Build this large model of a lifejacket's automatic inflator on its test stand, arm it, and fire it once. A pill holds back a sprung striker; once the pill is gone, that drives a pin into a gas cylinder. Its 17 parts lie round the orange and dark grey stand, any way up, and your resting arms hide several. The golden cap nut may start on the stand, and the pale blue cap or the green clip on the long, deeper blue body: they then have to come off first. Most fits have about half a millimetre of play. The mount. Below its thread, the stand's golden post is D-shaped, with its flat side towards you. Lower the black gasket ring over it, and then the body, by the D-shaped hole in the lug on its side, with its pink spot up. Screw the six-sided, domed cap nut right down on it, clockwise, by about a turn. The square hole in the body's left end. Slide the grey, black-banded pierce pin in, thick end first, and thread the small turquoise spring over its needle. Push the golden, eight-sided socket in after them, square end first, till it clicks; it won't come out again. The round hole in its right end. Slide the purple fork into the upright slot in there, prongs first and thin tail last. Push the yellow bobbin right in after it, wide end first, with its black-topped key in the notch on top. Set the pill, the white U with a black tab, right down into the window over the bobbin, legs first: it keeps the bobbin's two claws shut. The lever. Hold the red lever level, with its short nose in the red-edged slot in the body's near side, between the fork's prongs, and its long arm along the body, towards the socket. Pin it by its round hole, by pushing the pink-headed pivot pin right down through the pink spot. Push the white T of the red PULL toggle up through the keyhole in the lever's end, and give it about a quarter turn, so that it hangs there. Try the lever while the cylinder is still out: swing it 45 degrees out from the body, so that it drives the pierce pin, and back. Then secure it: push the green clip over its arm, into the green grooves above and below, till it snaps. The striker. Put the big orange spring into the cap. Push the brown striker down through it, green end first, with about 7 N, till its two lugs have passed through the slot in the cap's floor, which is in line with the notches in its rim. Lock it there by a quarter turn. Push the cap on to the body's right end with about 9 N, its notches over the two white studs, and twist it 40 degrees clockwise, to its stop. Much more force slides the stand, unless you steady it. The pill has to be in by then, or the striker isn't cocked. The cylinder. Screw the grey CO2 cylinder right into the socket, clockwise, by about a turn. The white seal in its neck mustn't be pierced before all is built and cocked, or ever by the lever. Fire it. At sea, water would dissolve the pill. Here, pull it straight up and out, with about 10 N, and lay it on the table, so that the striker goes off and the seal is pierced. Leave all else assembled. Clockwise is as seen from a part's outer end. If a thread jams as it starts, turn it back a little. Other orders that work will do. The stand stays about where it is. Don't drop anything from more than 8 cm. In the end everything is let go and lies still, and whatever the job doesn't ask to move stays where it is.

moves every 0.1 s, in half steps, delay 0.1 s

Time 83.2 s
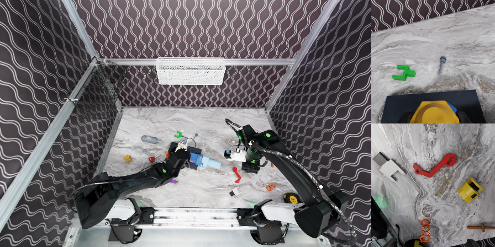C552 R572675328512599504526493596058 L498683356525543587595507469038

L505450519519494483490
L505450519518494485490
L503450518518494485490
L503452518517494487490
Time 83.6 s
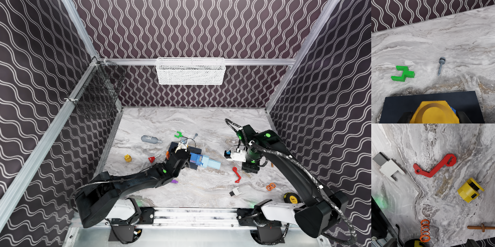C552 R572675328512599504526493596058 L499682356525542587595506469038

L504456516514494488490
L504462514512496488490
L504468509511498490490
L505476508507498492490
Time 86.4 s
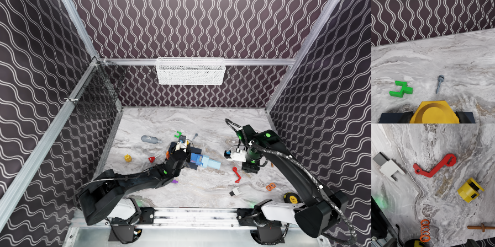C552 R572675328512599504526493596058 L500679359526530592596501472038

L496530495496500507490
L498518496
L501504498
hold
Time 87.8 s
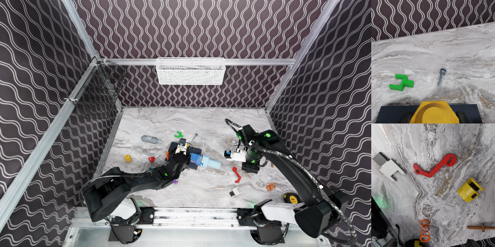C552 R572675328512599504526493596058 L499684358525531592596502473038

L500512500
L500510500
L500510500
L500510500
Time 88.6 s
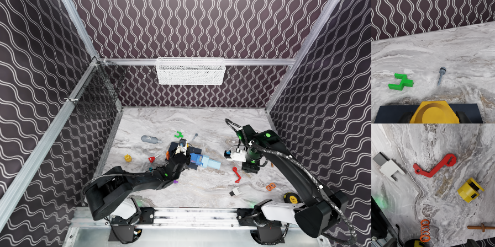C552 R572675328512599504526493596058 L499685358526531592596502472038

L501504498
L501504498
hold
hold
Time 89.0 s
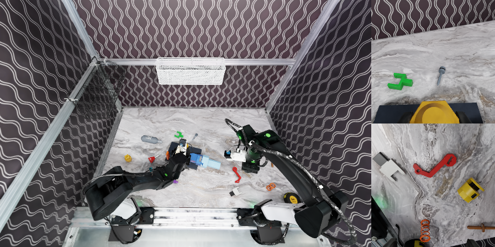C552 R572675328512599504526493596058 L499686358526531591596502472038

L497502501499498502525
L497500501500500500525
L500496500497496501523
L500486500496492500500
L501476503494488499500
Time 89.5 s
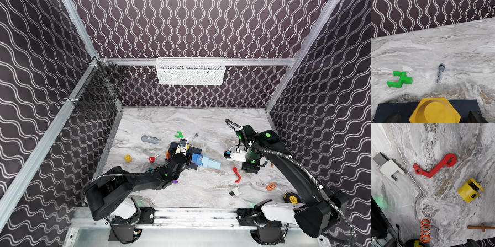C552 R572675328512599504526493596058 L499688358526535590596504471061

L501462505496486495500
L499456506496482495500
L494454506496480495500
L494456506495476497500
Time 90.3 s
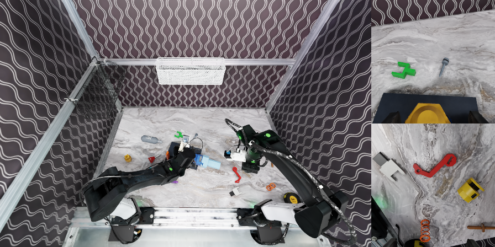C552 R572675328512599504526493596058 L501682358515545588598502482061

L483480502483464502500
L479492500481464505500
L478494498481462505500
L473492498481462505500
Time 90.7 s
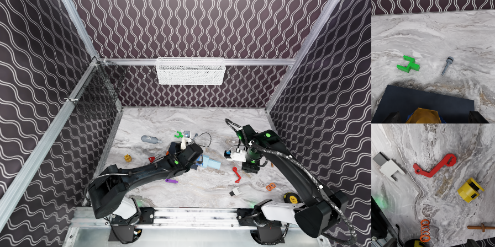C552 R572675328512599504526493596058 L501680358506553585600500493061

L473492498479460504500
L472492497479460504500
L469492498479458504500
L468494495477458503500
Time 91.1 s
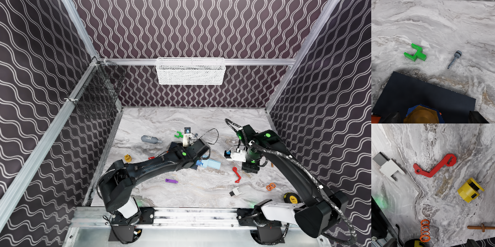C552 R572675328512599504526493596058 L502679359493564577599499510061

L469496493476458502500
L468498491473456498500
L468500488469454498500
L467502485468452495500
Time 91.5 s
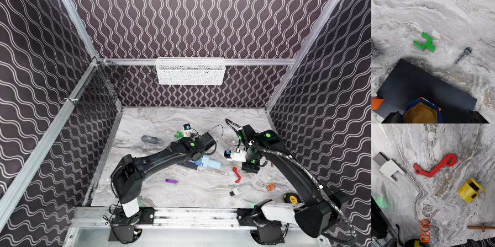C552 R572675328512599504526493596058 L502679359482573566596498528061

L468504483466452494500
L466506480465452493500
L468506479465452493500
L469504477466452491500
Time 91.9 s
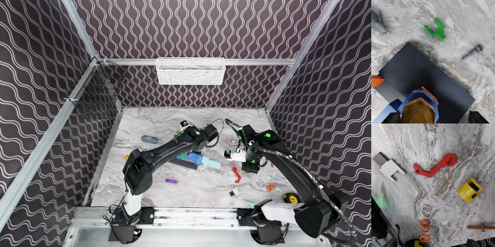C552 R572675328512599504526493596058 L502679360477584549588496548062

L471506474466452491500
L471506474467454490500
L474504473466454487500
L476504474467454485500
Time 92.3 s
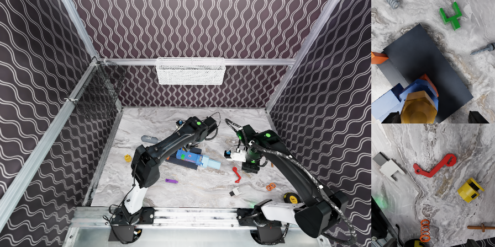C552 R572675328512599504526493596058 L501680359478592532575495566062

L477504475470454485500
L480506474471454483500
L482506475471454483500
L485504477473454479500
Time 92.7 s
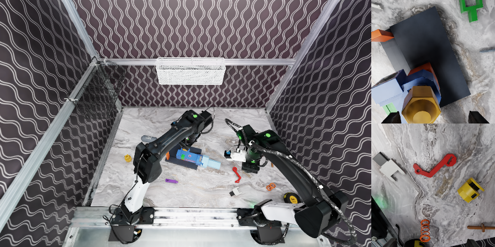C552 R572675328512599504526493596058 L501680359485598516559495580062

L489504480474454478500
L489504480476454477500
L492502479477454475500
L492500482484466484500
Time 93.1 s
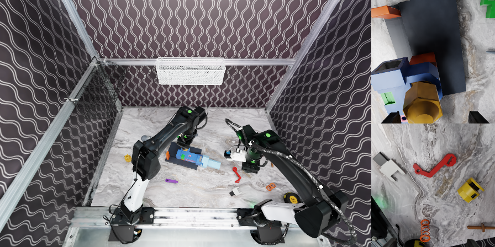C552 R572675328512599504526493596058 L500683358497600503541498591062

L494490483492478490500
L495478485499486495500
L490478485499490497500
L488476486500492500500
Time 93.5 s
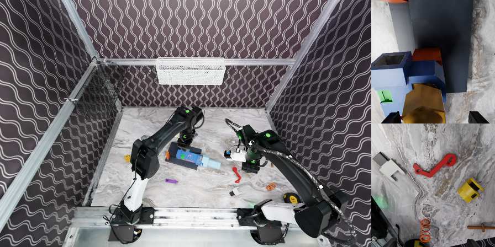C552 R572675328512599504526493596058 L501684358501600500533500594062

L487476487
L487480487
L488488488
L491496492
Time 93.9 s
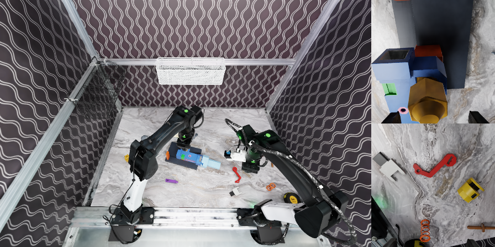C552 R572675328512599504526493596058 L500681357503600501531498595062

L493502496
L496502500
hold
hold
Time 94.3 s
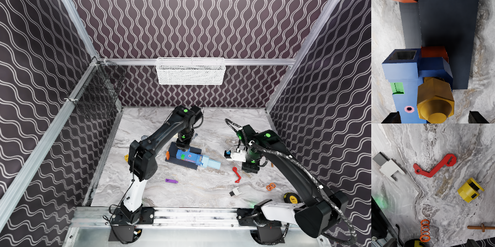C552 R572675328512599504526493596058 L500681356501600499531500595062

L500502504
L500502504
L500502504
hold
hold
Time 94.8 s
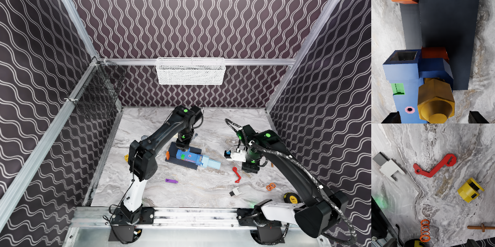C552 R572675328512599504526493596058 L499681356501600500531500595062

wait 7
L502508501
L502516501498498499500
L500516500
L498520499
L498522496497496501500
L499522495
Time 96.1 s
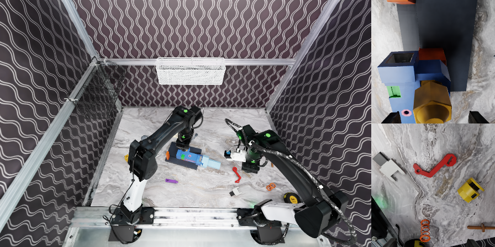C552 R572675328512599504526493596058 L499683357501600500530499595062

L499524495
L500520496498494499500
L500516496498494499500
L500508496
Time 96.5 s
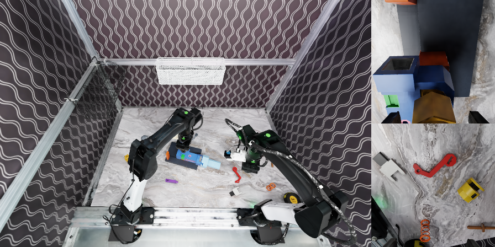C552 R572675328512599504526493596058 L499686356500600499529501596062

L500504496
L499504495498496499460
L497504494498496499460
L497504494498498499460
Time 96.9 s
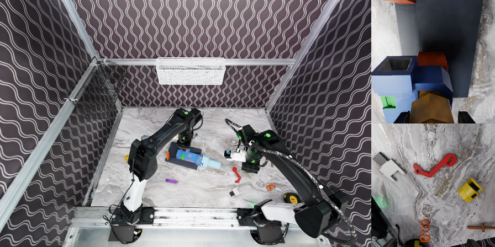C552 R572675328512599504526493596058 L499686356501600499528501596034

L499504497500498500467
L499504497500498500467
L499502497500498500467
L499504497
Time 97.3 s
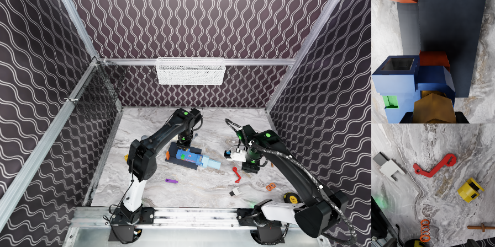C552 R572675328512599504526493596058 L499686356501600500527500596034

L499504497
L499504497
L499502497
L499502497
L499502497
L499502497
L499502497
hold
L499502497499548502490
L499502497499594502490
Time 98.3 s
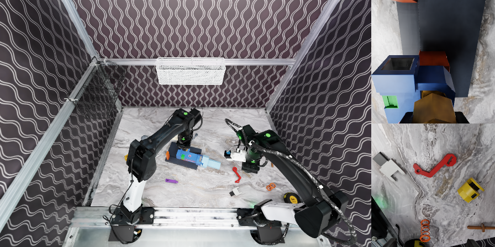C552 R572675328512599504526493596058 L499686356502600500528500596034

L499502497501634503490
L499502497501654503490
L498502499501664503490
L498502499501668503490
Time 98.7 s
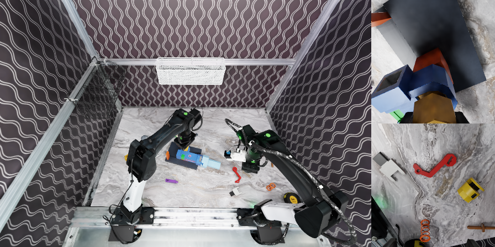C552 R572675328512599504526493596058 L499686356502600499574499567034

L498504499502674504490
L495506501506678506490
L495506501506676506490
L495506501506678506490
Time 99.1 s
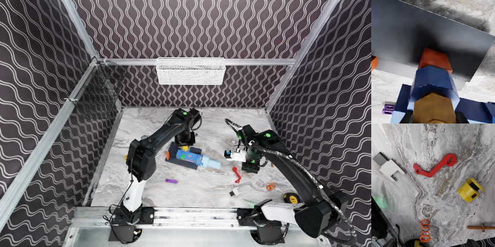C552 R572675328512599504526493596058 L499687356502600498599498486034

L496504502506678506490
L496502502506680506490
L496502502508682507490
L496502502508684507490
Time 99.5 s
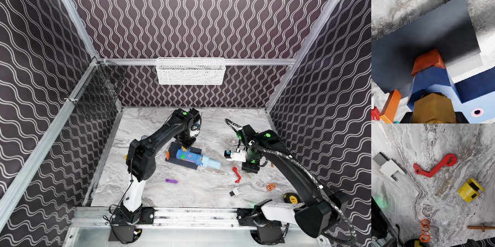C552 R572675328512599504526493596058 L498687357502600498561497421034

L496502502508688507490
L496502502506686506490
L496502502506690506490
L496502502506688506490
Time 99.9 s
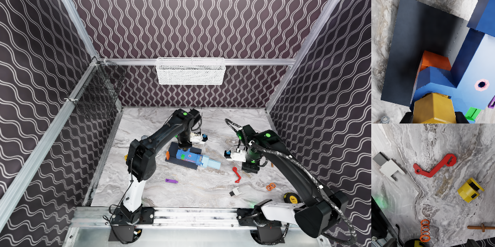C552 R572675328512599504526493596058 L499687357501600500496500400034

L496504502506690506490
L496504502504690505490
L496502502502642504490
L497502501502592501490
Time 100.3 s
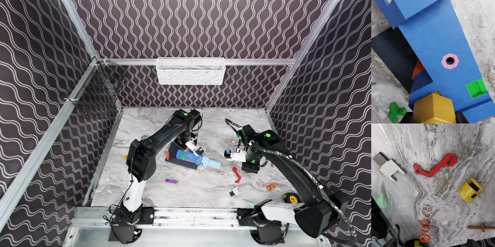C552 R572675328512599504526493596058 L499688357500600501419501441034

L499502502502554501490
L499502502500530500490
L500500500500500500490
L500500500500500500490
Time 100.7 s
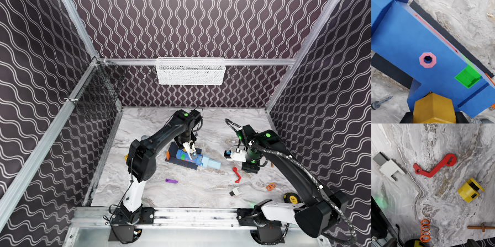C552 R572675328512599504526493596058 L499688357500600502409501458034

hold
hold
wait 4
L500498500500502500519
L498496499500500500519
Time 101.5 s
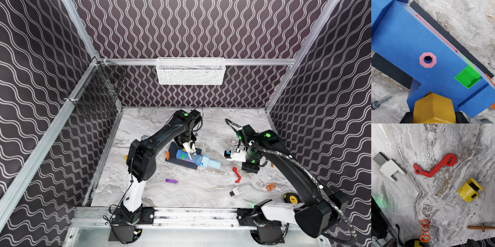C552 R572675328512599504526493596058 L499688357500600502410501457034

L498496499500456500517
L502494501499410497500
L502492501499372497500
L503492502499352497500
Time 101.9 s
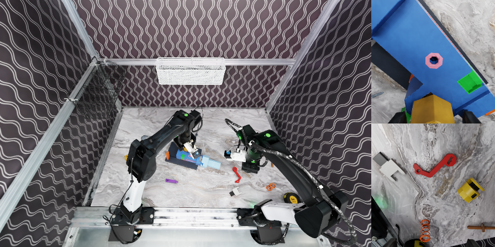C552 R572675328512599504526493596058 L499688357499600501426500433051

L503492502499344497500
L503492502499338497500
L505492503502336497500
L506492506502334497500
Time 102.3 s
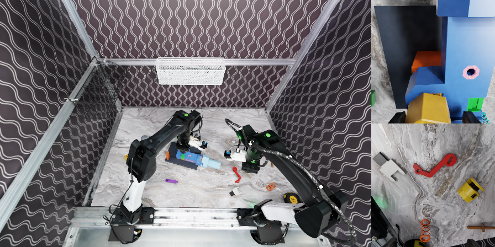C552 R572675328512599504526493596058 L498688356498600500492500400051

L506492506502334497500
L506492506502334497500
L506492506502334497500
L508492507502334497500
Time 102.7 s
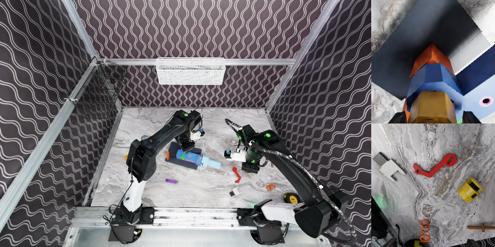C552 R572675328512599504526493596058 L497688356498600499556501417051

L508492507502334497500
L508492507503334495500
L508492507503334495500
L508492507503334495500
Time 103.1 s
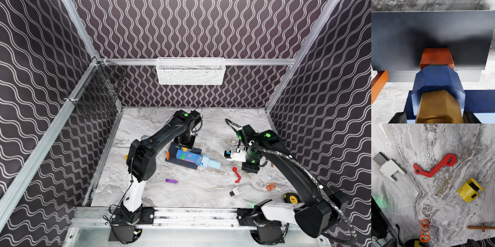C552 R572675328512599504526493596058 L497688355498600498600502491051

L508492507503378495500
L509492508503422495500
L509492508503460495460
L509492508503478495460
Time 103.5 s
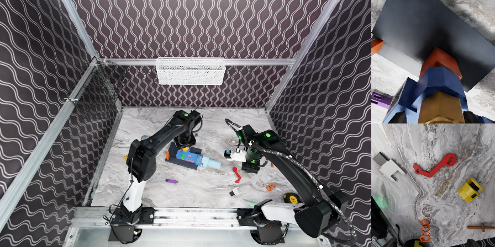C552 R572675328512599504526493596058 L499688355501600499593500538034

L498492503502488501467
L498492503502492501467
L498492503502496501467
L498494503
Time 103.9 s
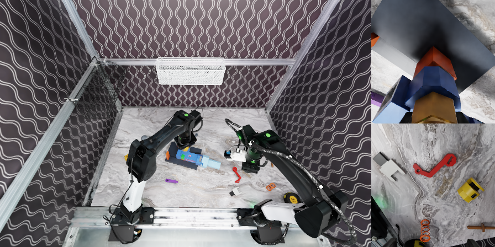C552 R572675328512599504526493596058 L499688355501600499590500543034

L498494503
L498494503
L498494503
L498494503
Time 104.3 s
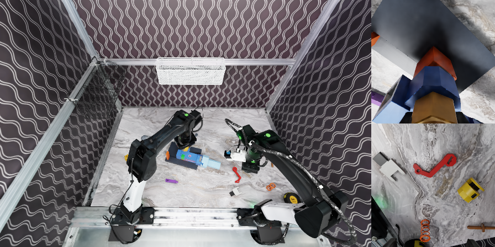C552 R572675328512599504526493596058 L499688355500600499590500543034

L498494503
L498494503
L498494503
L498494503503538499490
L498494503503578499490
L499494502503608499490
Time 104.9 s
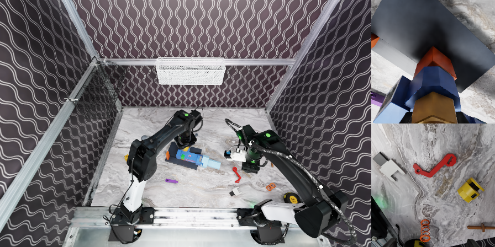C552 R572675328512599504526493596058 L499688355500600498595501532034

L499494502503626499490
L499494502503618499490
L501494503503606499490
L501492503503596499490
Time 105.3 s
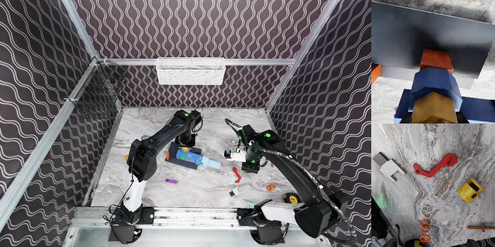C552 R572675328512599504526493596058 L498688356499600499598501478034

L501492503503590499490
L502492504504588498490
L503492502502588497490
L503492502502590497490
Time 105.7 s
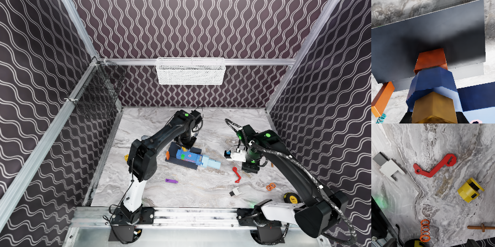C552 R572675328512599504526493596058 L498688356498600499582501443034

L503492502502590497490
L503492502502590497490
L503492502502592497490
L504492500502592497490
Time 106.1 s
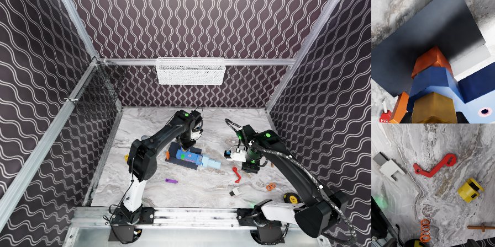C552 R572675328512599504526493596058 L498689356497600499555501416034

L506492501502592497490
L506492501500592496490
L500500500500500500490
L500500500500500500490
